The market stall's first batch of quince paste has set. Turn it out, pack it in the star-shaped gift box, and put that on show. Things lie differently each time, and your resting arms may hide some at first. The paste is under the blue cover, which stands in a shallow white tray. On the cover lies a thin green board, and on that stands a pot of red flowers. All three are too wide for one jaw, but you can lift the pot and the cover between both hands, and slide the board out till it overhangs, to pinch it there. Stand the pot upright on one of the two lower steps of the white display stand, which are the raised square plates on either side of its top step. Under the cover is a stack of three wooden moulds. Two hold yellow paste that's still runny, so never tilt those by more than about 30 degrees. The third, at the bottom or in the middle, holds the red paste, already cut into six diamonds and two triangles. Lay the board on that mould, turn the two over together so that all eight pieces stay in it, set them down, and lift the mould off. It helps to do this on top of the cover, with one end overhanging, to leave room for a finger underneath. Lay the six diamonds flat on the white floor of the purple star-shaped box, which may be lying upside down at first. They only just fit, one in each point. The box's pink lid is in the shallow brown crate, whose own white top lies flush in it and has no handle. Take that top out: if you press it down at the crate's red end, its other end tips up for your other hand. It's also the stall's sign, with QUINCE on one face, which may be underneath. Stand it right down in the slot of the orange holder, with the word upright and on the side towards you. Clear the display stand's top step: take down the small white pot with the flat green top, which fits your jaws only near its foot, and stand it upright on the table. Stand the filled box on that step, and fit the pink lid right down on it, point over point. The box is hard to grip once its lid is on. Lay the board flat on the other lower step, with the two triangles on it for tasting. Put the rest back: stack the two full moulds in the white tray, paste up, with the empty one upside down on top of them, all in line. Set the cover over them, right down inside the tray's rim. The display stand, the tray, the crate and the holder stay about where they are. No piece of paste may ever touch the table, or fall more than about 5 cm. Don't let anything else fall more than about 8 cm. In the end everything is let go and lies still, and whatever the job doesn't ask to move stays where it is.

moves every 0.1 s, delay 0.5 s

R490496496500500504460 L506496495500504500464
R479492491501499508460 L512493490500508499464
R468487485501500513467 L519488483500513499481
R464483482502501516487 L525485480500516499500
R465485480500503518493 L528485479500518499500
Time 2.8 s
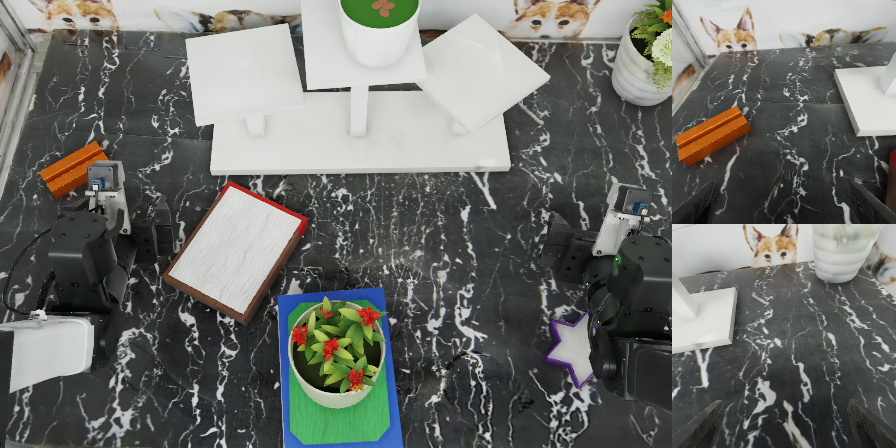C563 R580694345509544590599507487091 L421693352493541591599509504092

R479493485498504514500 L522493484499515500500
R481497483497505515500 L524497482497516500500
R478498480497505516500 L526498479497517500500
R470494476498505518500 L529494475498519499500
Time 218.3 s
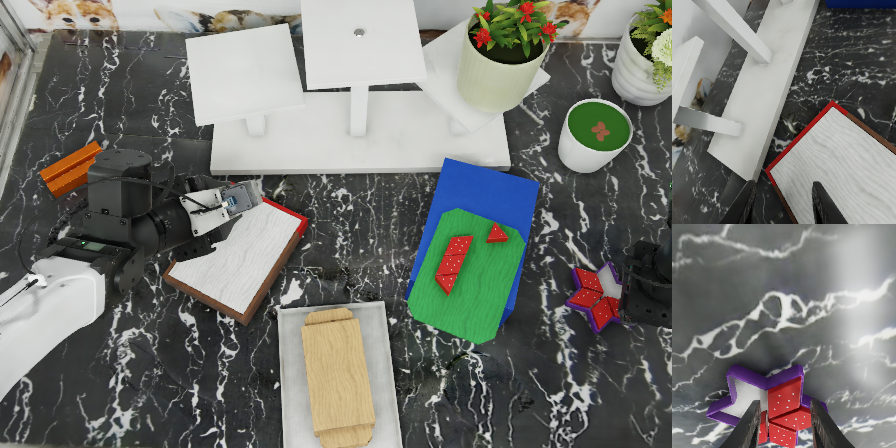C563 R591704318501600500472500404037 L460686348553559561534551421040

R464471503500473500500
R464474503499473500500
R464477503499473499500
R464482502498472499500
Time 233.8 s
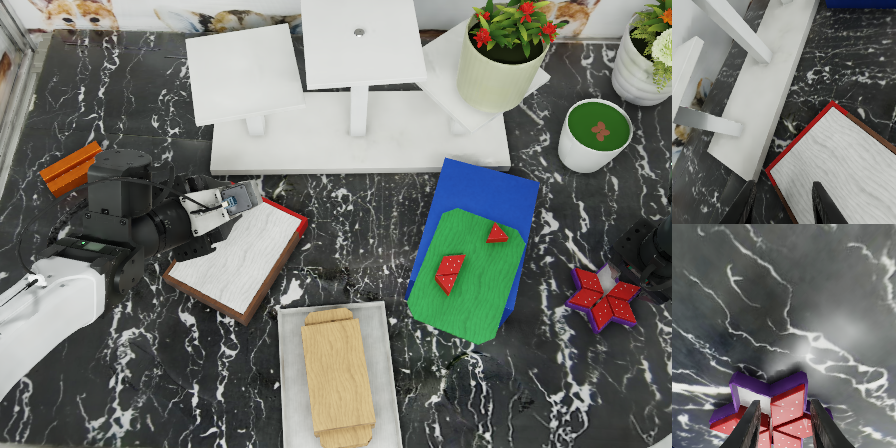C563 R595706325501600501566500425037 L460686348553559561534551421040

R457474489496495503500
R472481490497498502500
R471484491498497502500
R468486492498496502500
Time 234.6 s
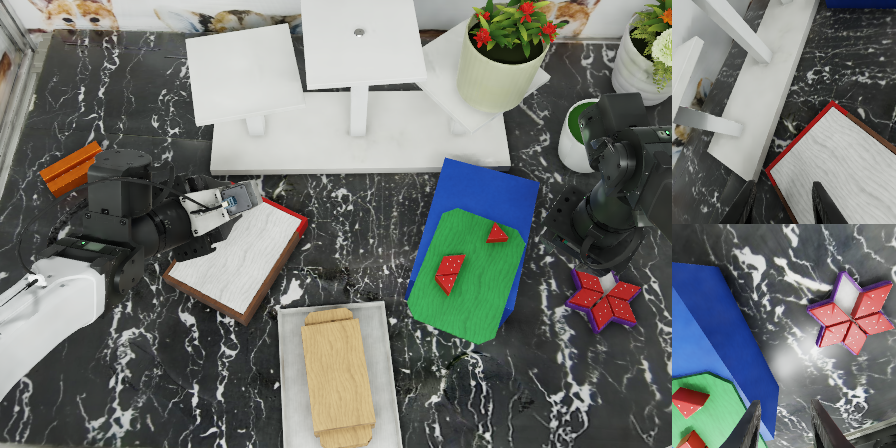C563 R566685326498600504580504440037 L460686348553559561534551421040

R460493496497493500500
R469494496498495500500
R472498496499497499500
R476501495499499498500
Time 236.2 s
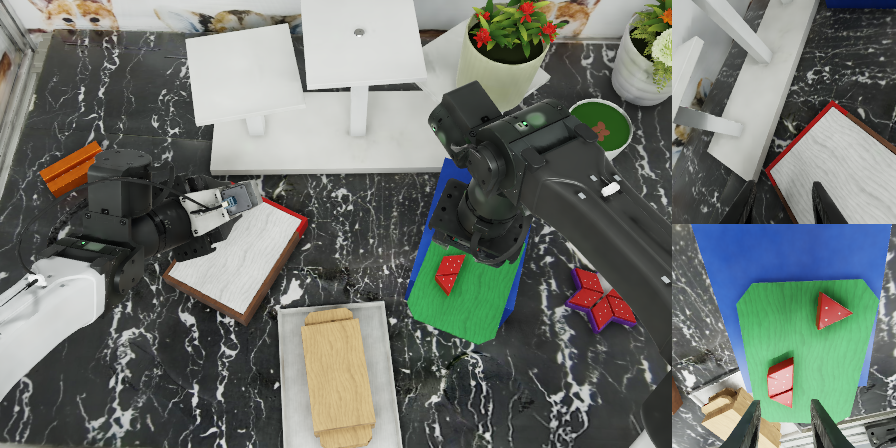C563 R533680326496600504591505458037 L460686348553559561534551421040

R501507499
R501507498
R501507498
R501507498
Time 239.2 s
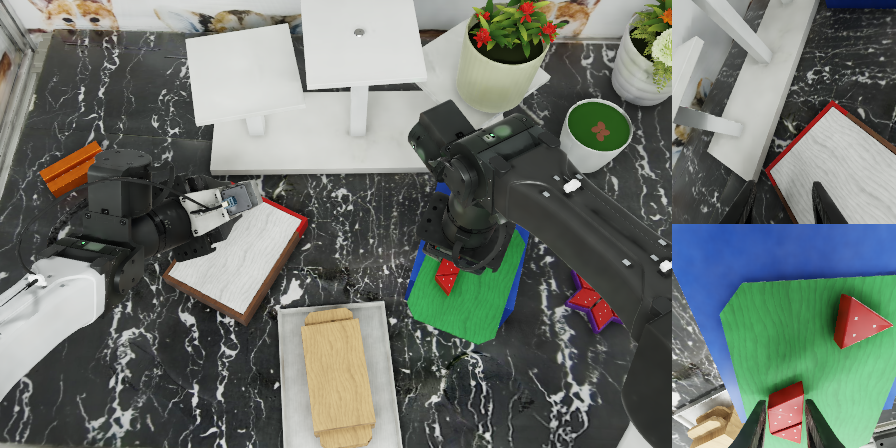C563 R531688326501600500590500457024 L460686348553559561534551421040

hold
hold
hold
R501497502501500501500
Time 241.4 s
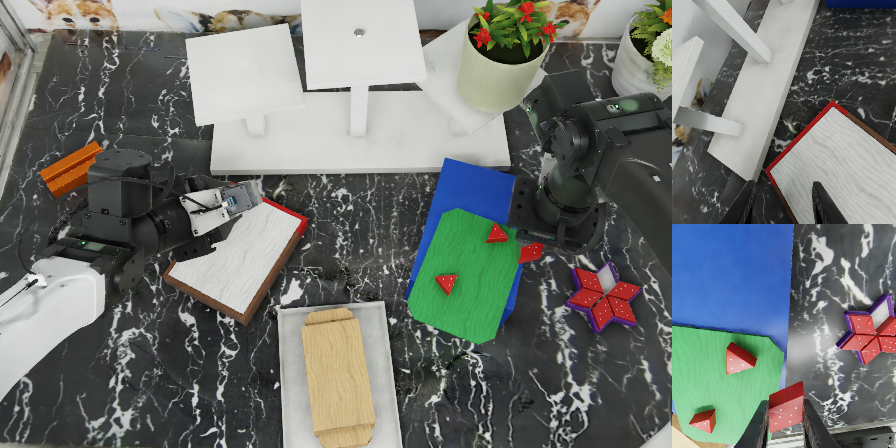C563 R560681330500600502597500476024 L460686348553559561534551421040

R526512505505482501500
R532519504505481500500
R526514505504486500500
R523516505505486499500
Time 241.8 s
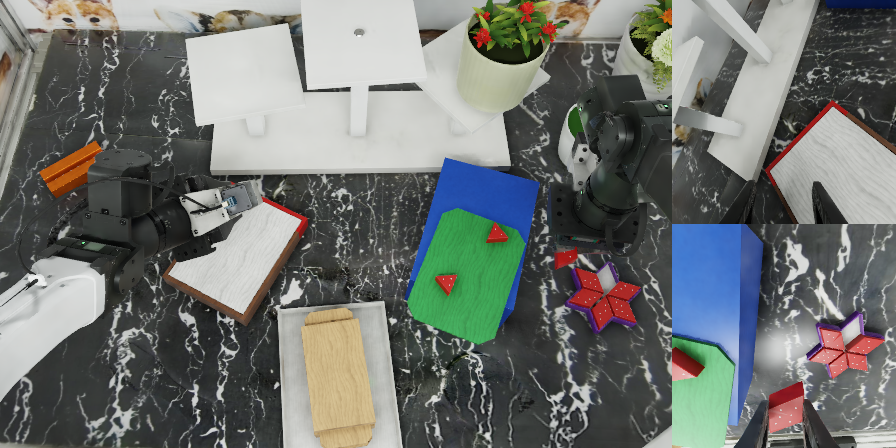C563 R571684329498600499599501489024 L460686348553559561534551421040

R520519505504487498500
R520524502503488498500
R521521503503490498500
R514514505503492498500
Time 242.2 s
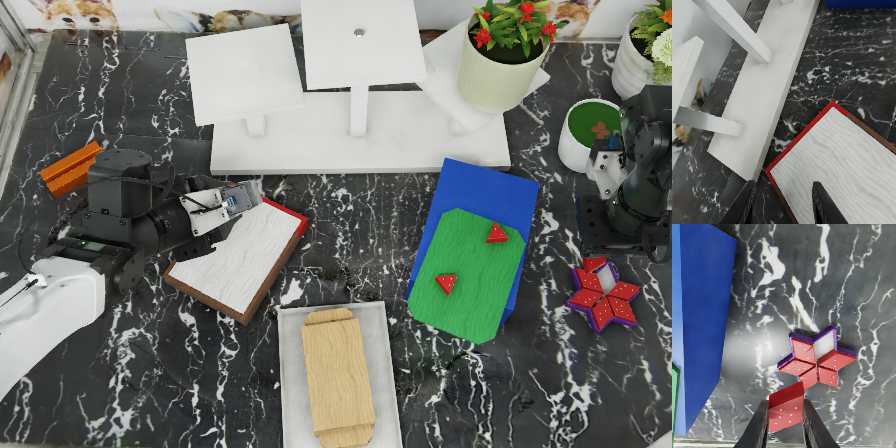C563 R579688329498600500600502501024 L460686348553559561534551421040

R508513505503493498500
R504514504503495499500
R504516501502496500500
R504515501502497500500
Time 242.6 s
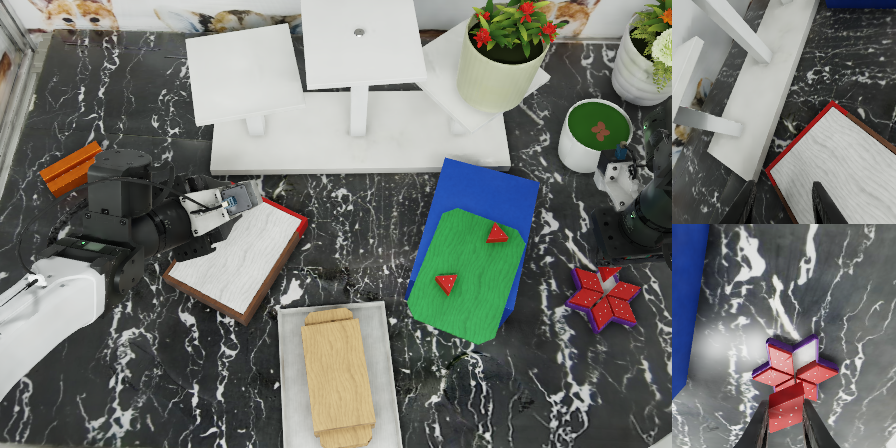C563 R585694329499600501599501511024 L460686348553559561534551421040

R504513502
R503512502
R503512502
R503511501
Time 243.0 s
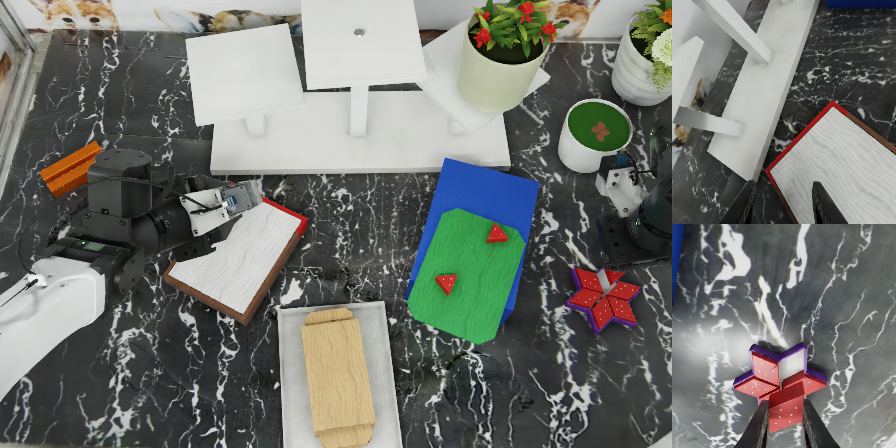C563 R588698329500600502599499517024 L460686348553559561534551421040

R503508501
R502505501
R501504500
R501504500
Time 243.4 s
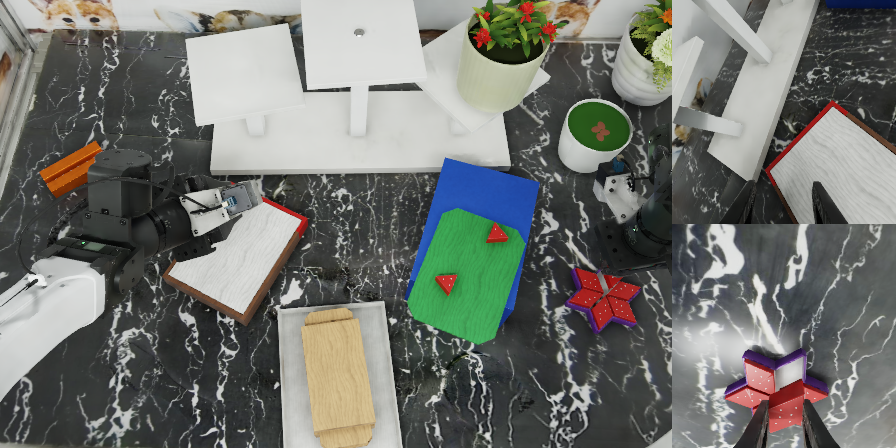C563 R588701329501600502598499518024 L460686348553559561534551421040

R501504499
R500502499
R500501500
hold
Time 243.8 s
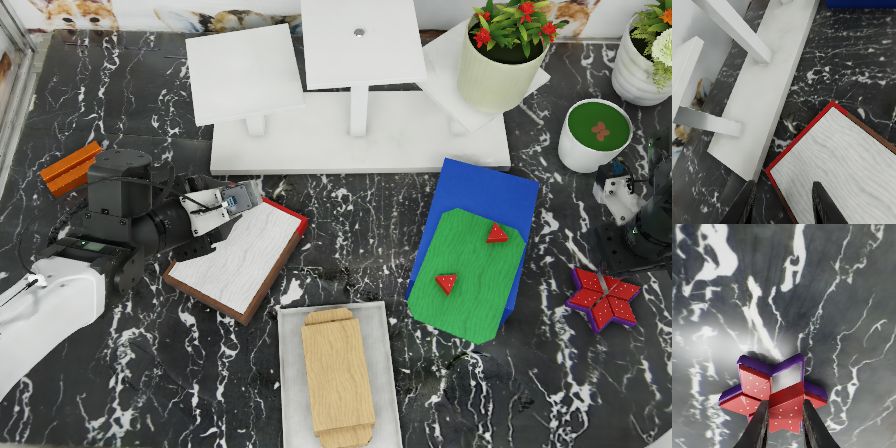C563 R589702330501600503598499518024 L460686348553559561534551421040

hold
hold
hold
hold
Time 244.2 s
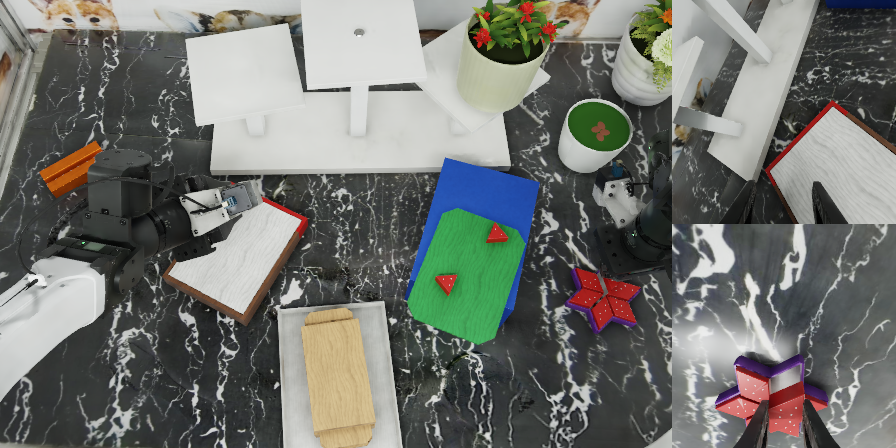C563 R589703329501600503598499519024 L460686348553559561534551421040

R499501500499499499500
R498503501
R498503501
R498503501
R499503501
R498503500
R498502500
R498501501
R499501501
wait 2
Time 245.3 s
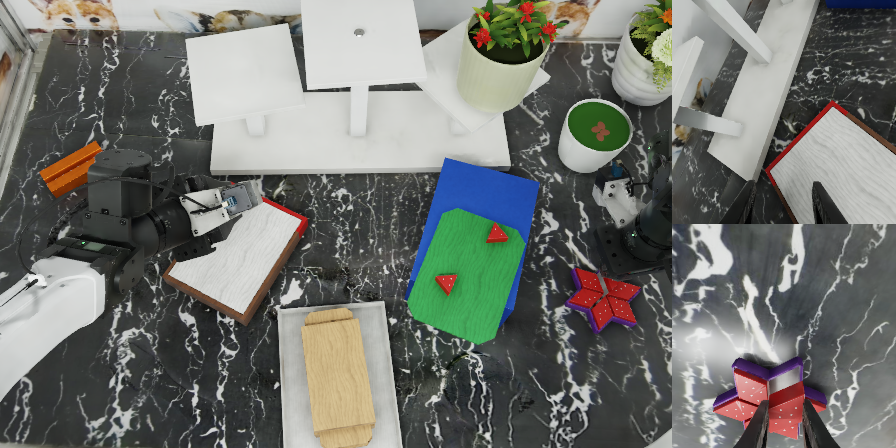C563 R590704330501600503598498519024 L460686348553559561534551421040

hold
hold
hold
R500500501
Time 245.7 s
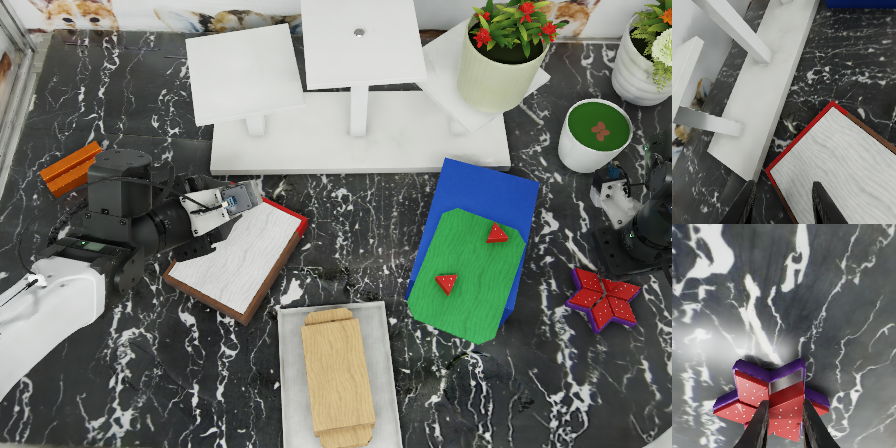C563 R589704330501600502598498520024 L460686348553559561534551421040

R500503501499500501500
R500505501
R500507501
R501506502499500500500
R501504502
R501503501
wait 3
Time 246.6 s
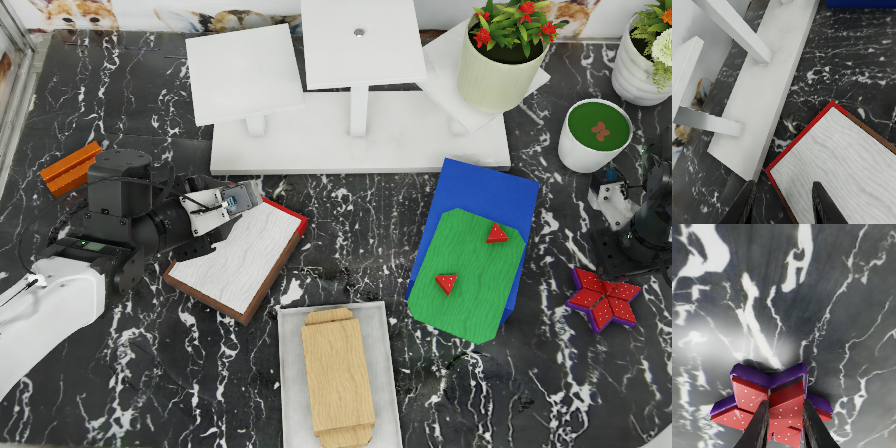C563 R589706330501600501598499520024 L460686348553559561534551421040

R500499501500500500514
R500499501500500500514
R500500501500500501510
hold
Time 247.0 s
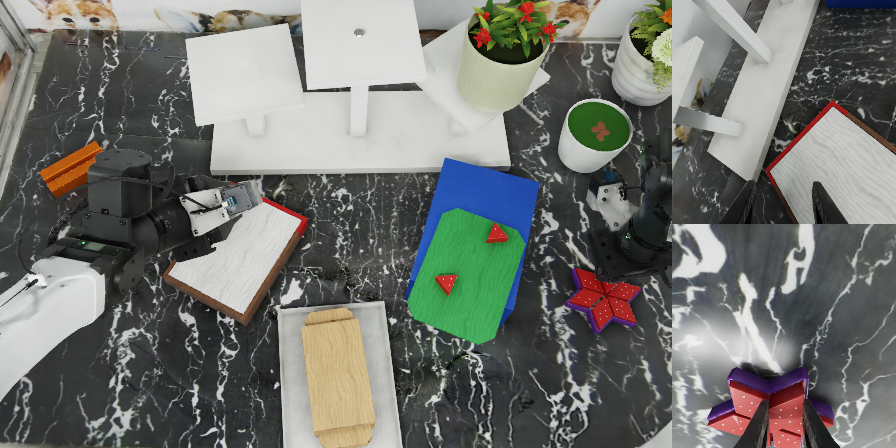C563 R589707330501600500598499520024 L460686348553559561534551421040

hold
hold
R500489498503500501500
R502479497507500501500
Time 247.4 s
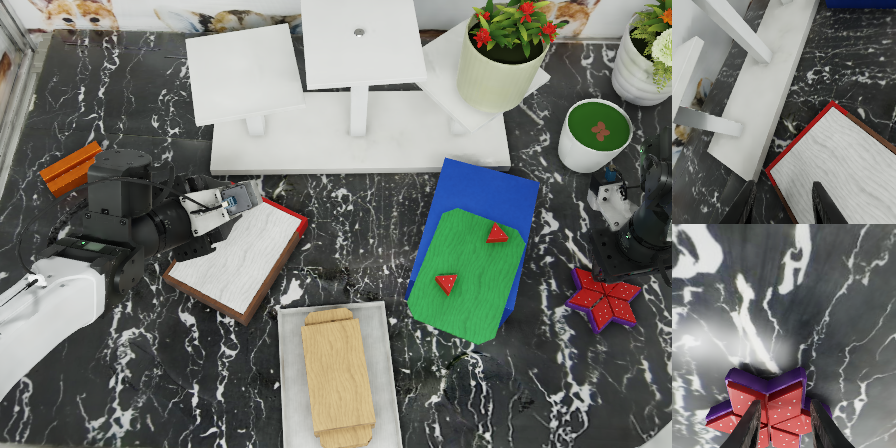C563 R590707330501600500598499520037 L460686348553559561534551421040

R507473492514499503500
R512469487520499506500
R511476483524498507500
R506483486526496508500
R498490488527495507540
R495491490529495507540
R494491489531496506529
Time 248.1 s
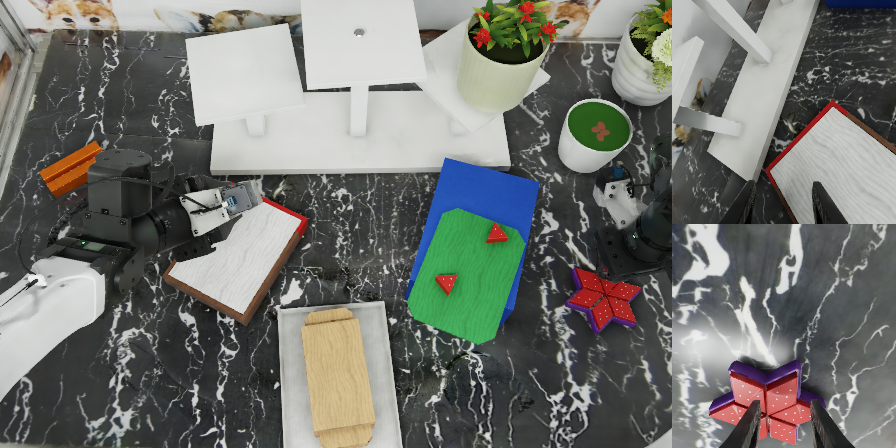C563 R591703329500600507598499519037 L460686348553559561534551421040

R493490489532496505509
R492490490531496505505
R491491491531496504500
R491493493529496504500
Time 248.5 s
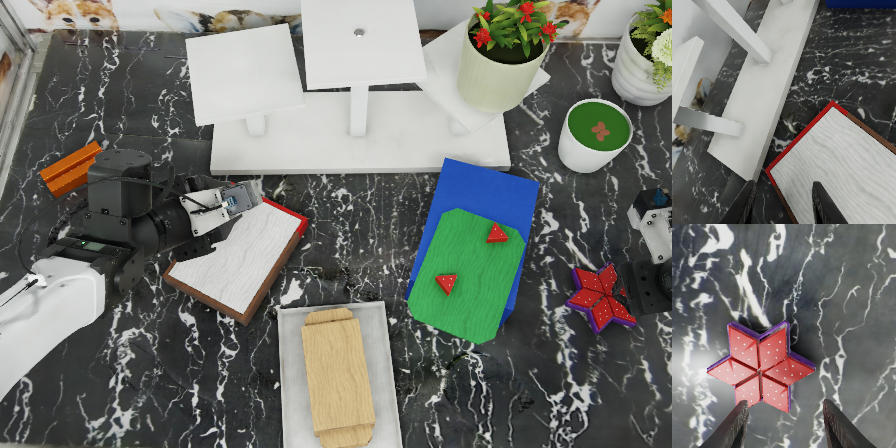C563 R594699320494596528598501518065 L460686348553559561534551421040

R491496494526496503500
R492494500520495502500
R493496506515495500500
R494498510511495499500
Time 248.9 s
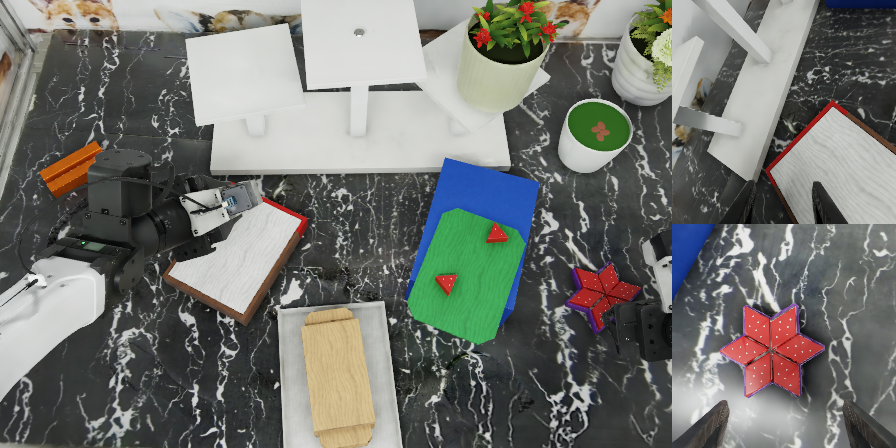C563 R592699312490583554599502516084 L460686348553559561534551421040

R495502509509496499500
R496504507507497500500
R496505507506498500500
R495505507506498500500
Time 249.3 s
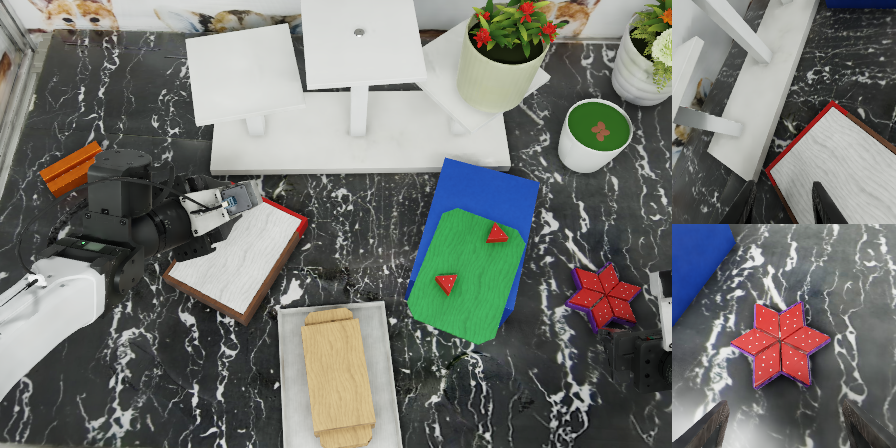C563 R591700309488573567599502516084 L460686348553559561534551421040

R496503506506498500500
R497500505505499500500
R497497504505499500500
R497497503504500500500
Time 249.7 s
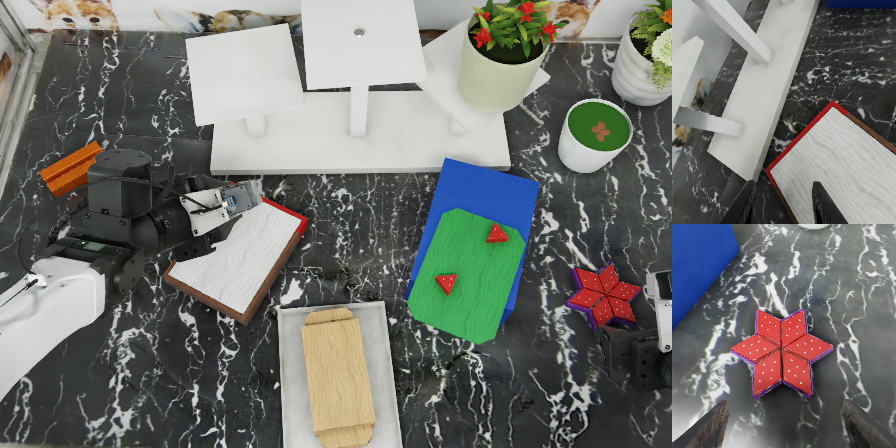C563 R591702311486570570598501518084 L460686348553559561534551421040

R496498502503500500500
R496498501503499501500
R498498501
R499497501
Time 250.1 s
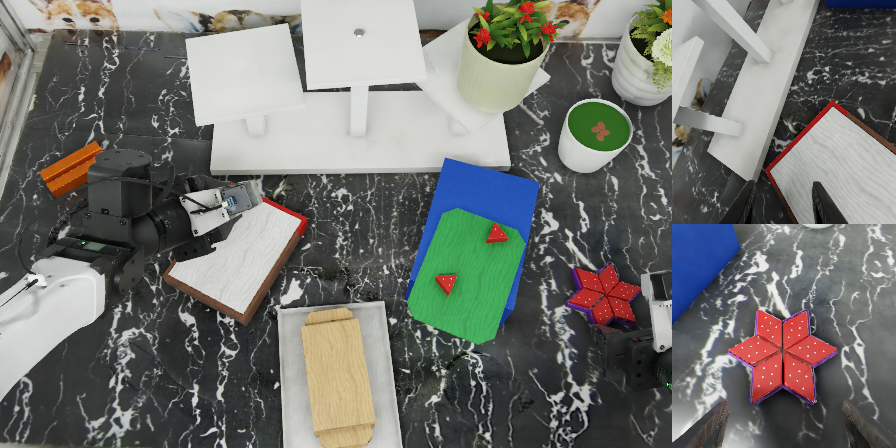C563 R590704312486569571598500519084 L460686348553559561534551421040

hold
hold
hold
hold
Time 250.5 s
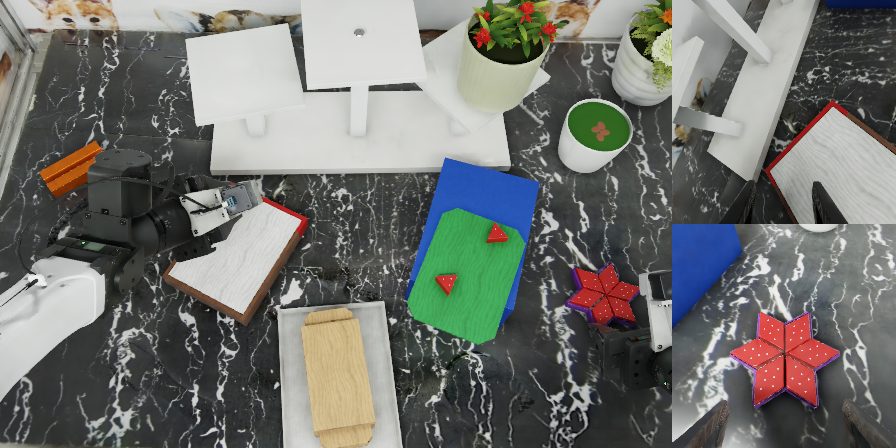C563 R590704312486568572598500520084 L460686348553559561534551421040

hold
R500505501
R500508502
R500511504
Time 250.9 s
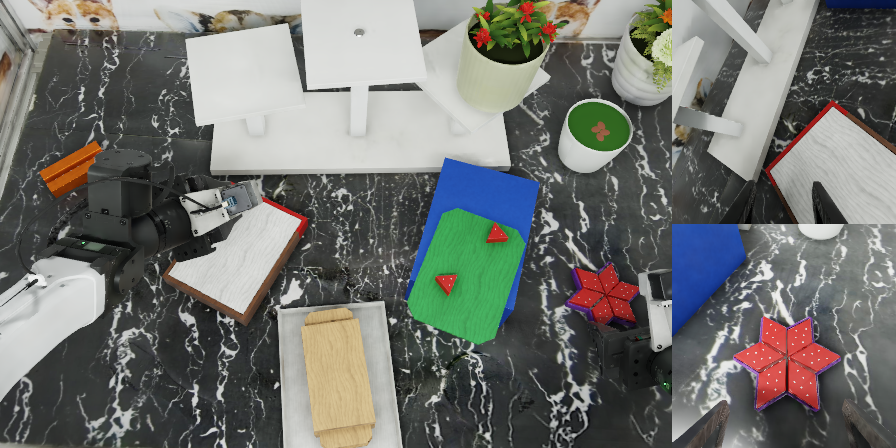C563 R589703313485566573598500520084 L460686348553559561534551421040

R501511505
R501509506
R502508506
R504506505501502498500
R504507505500502498500
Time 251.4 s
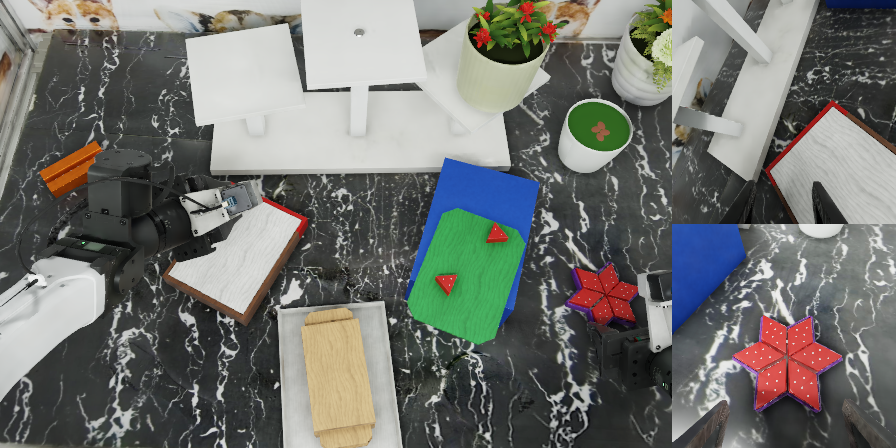C563 R589704313485566573598500520084 L460686348553559561534551421040

R504508505500502497500
R504508505499502497500
R504506503499502497500
R506502502499502498500
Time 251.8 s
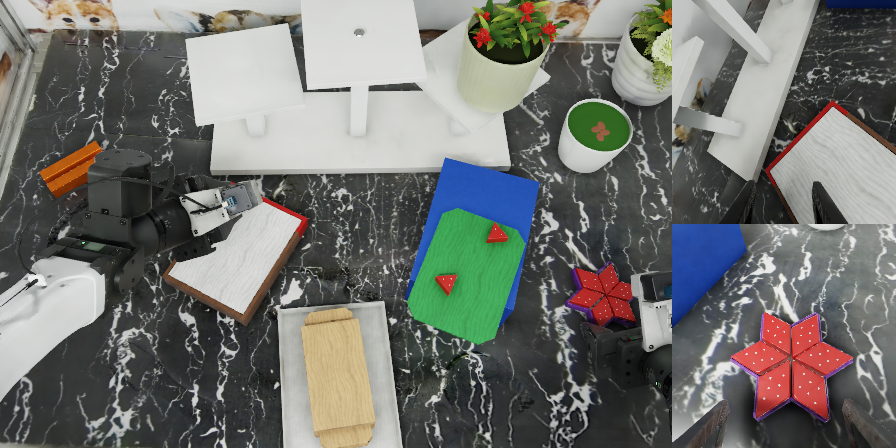C563 R588707314483566573598502521084 L460686348553559561534551421040

R505502501499502498500
R504503500
R504503500
R504502500
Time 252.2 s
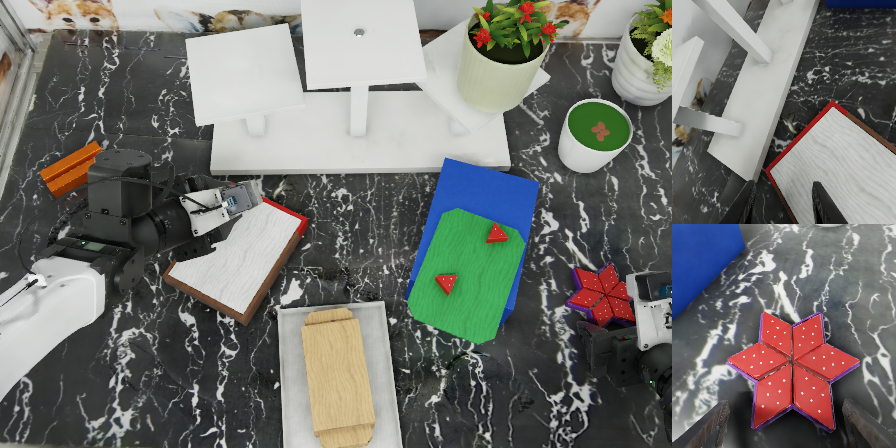C563 R588709315483566574598501521084 L460686348553559561534551421040

R503501500
hold
hold
hold
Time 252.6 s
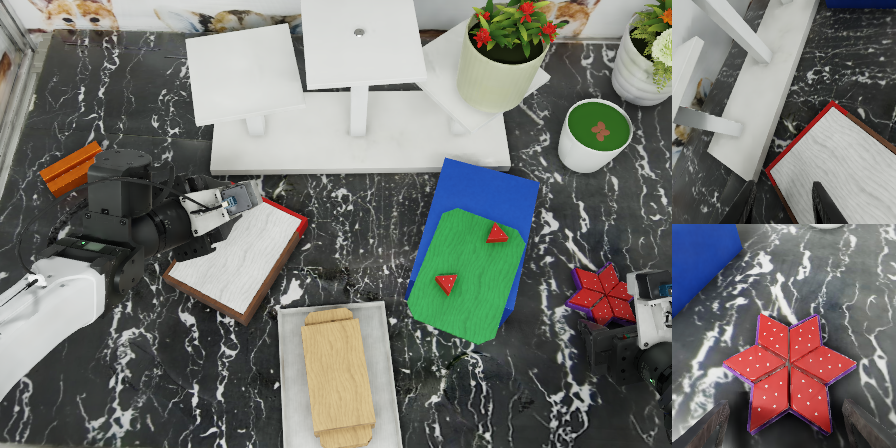C563 R588709315484566574598501520084 L460686348553559561534551421040

hold
R500499501500500500461
R500499501500500500461
R500499501500500500478
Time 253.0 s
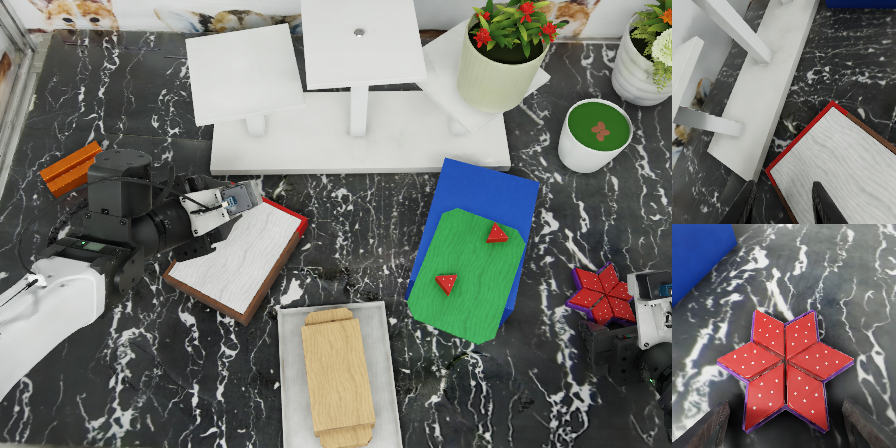C563 R589710315486567573598500519084 L460686348553559561534551421040

R500499501500500500488
R500499501501500500488
R500499501501500500488
R500490501
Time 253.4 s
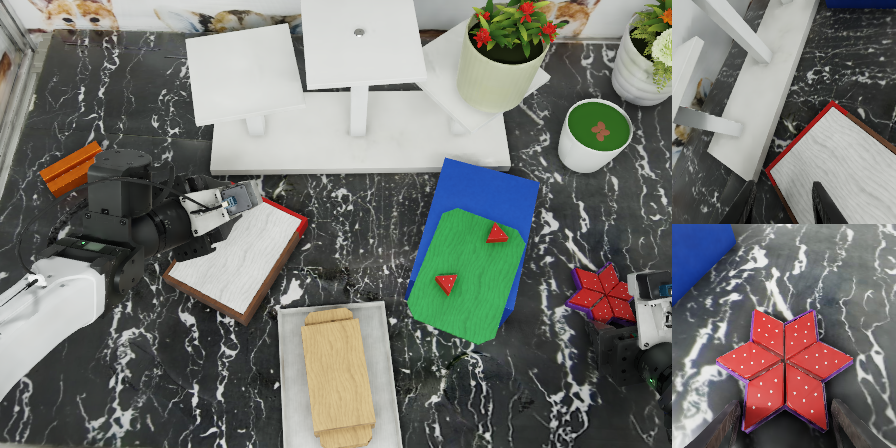C563 R589710315486567573598500519063 L460686348553559561534551421040

R500481501
R499471503
R497464506501498499490
R489459513499497500490
R482456517497495501490
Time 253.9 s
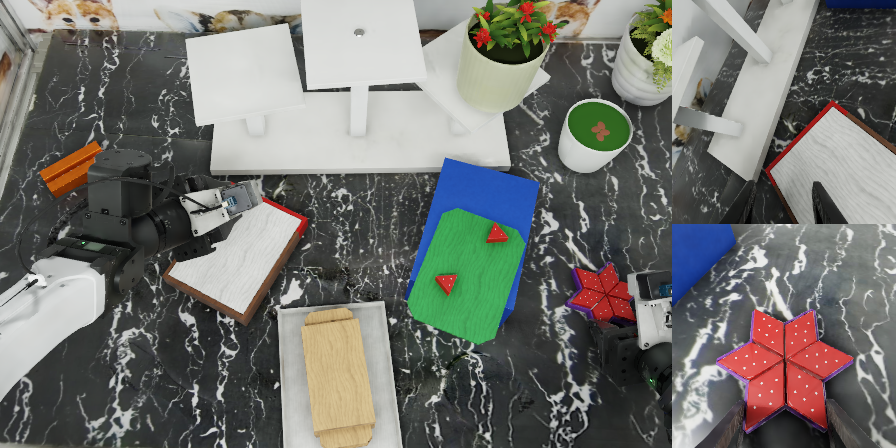C563 R589710315486567573598500519058 L460686348553559561534551421040

R476450520496495501490
R474446520496496501490
R472444518496497501490
R471444515496497501490
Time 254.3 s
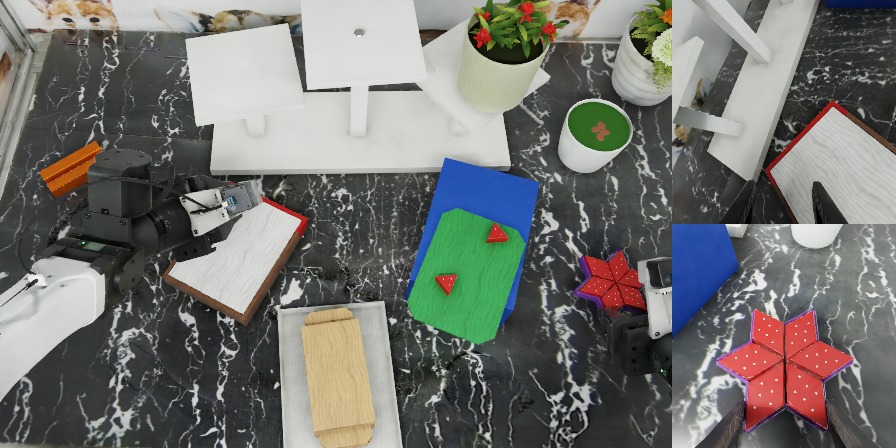C563 R589701317487566574598497520058 L460686348553559561534551421040

R471446512496498501490
R470449510495498501490
R469449508495498501490
R469448508496498501490
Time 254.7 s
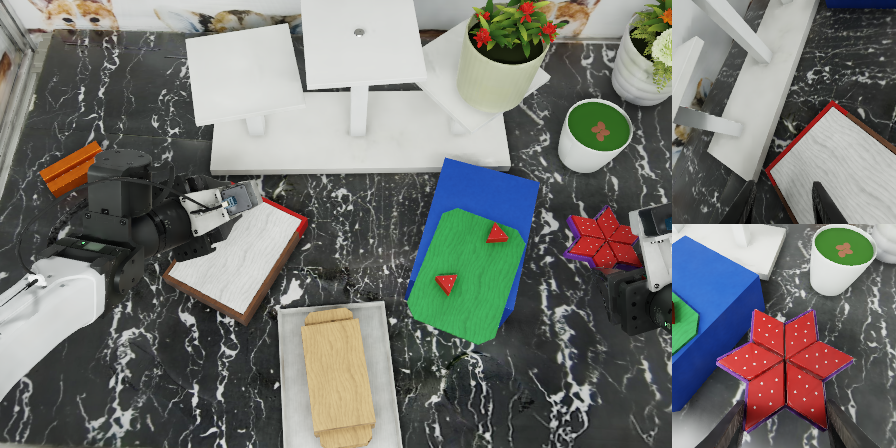C563 R581683326481567572596497529058 L460686348553559561534551421040

R468448508497498500490
R468448508497497500490
R465449509498497500490
R465451510498497500490
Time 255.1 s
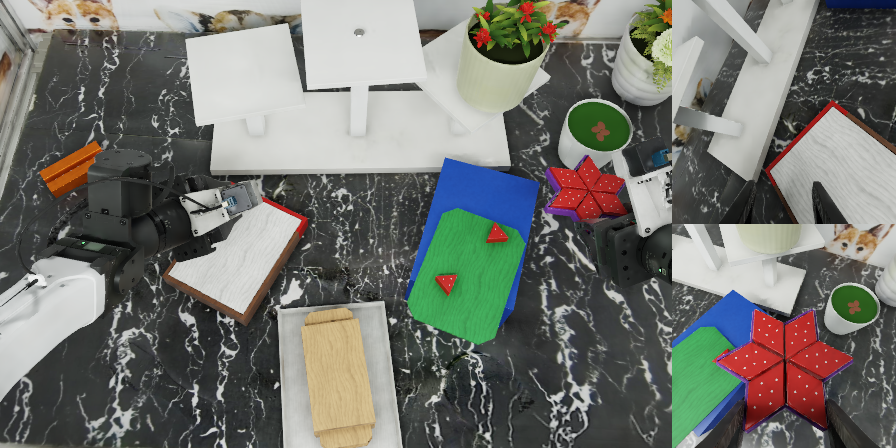C563 R570664332476568569593497535058 L460686348553559561534551421040

R461456513498497500490
R459459517498497500490
R462470520498498500490
R467480520498499500490
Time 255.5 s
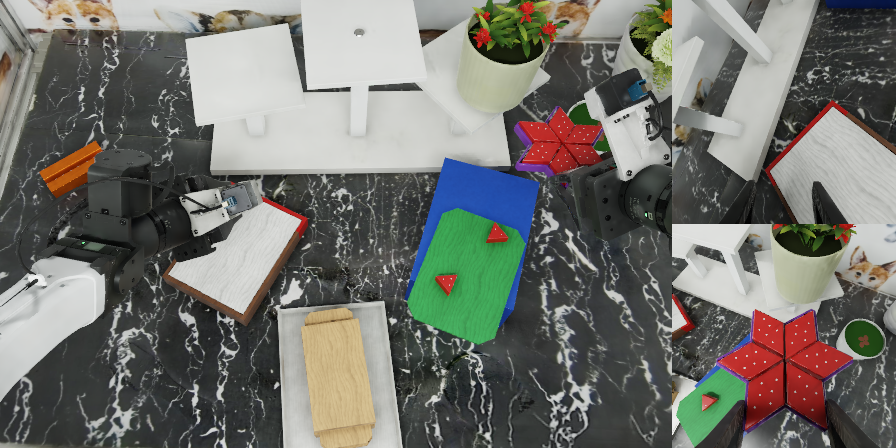C563 R558645337471569566591498542058 L460686348553559561534551421040

R471487520498499499490
R482491514
R481494517
R478498520501501500490
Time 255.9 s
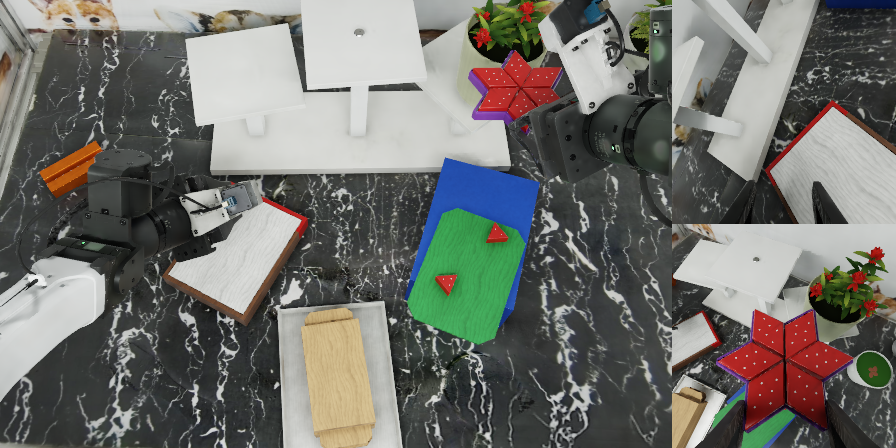C563 R543629343466569564587499549058 L460686348553559561534551421040

R470497528502500501490
R477498523
R480503524
R480504525503501501490
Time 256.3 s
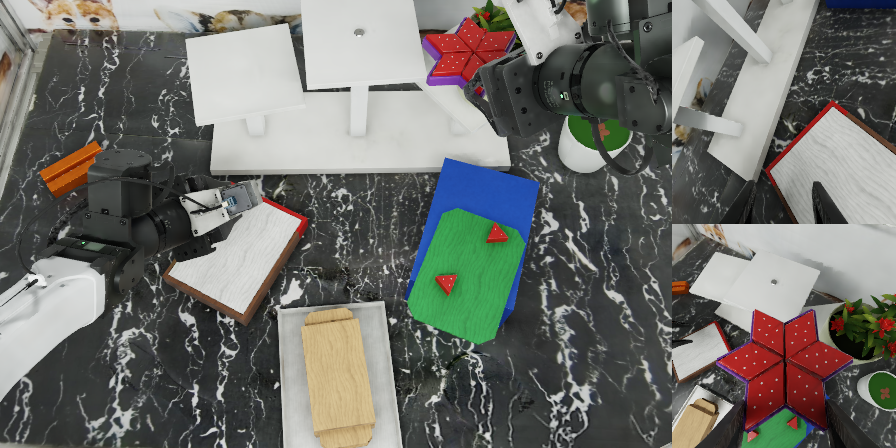C563 R533626349464571560586500552058 L460686348553559561534551421040

R474503532505501502490
R479502526505501502490
R479506529505502502490
R480506532507503503490
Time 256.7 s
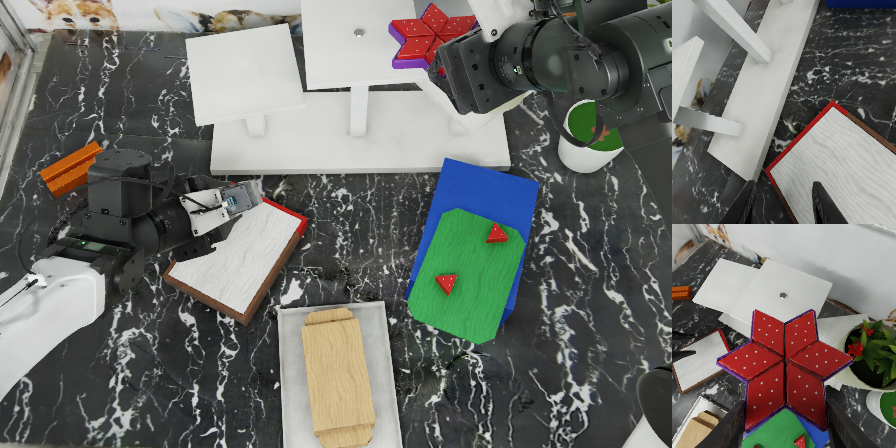C563 R524627356463572558585501553058 L460686348553559561534551421040

R476506538508503503490
R480503531508503503490
R482506532508504503490
R484509532508505504490
